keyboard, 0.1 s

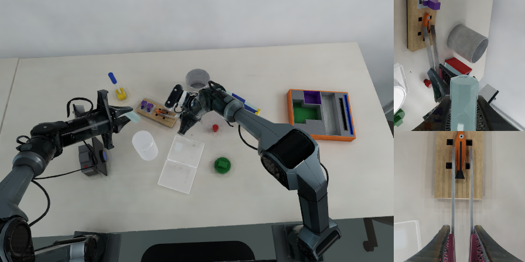R -46 794 386, -38 91 18, 43 0 90, 22. L -203 663 334, 62 54 57, 9 -77 63, 22. Camera 860, -1 92 39, 100 1 0

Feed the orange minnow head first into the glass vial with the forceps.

R> x7 L> x22
